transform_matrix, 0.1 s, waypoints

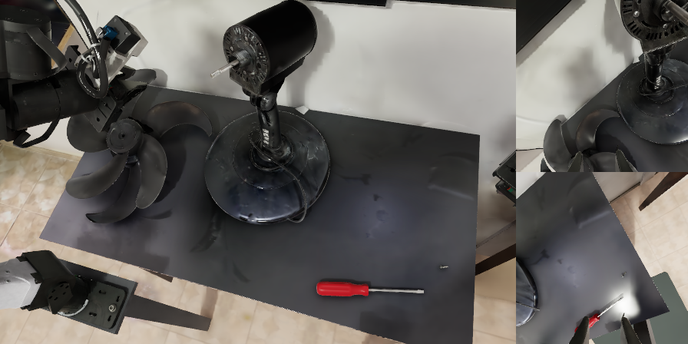R 304 -371 256, 22 1 -97, -53 -84 -13, 23. L 318 196 377, 75 -20 -63, -52 -76 -38, 23. Camera 31 -144 781, 39 24 -89, 27 -95 -14
right matrix: 0.820 -0.526 0.224 0.304 -0.542 -0.840 0.011 -0.371 0.182 -0.130 -0.975 0.256; gripper: 0.023
left matrix: 0.403 -0.520 0.754 0.318 -0.616 -0.763 -0.197 0.196 0.677 -0.385 -0.627 0.377; gripper: 0.023

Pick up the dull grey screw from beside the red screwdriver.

right matrix: 0.713 -0.681 0.165 0.300 -0.690 -0.723 -0.001 -0.376 0.120 -0.113 -0.986 0.216; gripper: 0.022
left matrix: 0.231 -0.548 0.804 0.309 -0.706 -0.663 -0.249 0.163 0.670 -0.510 -0.539 0.371
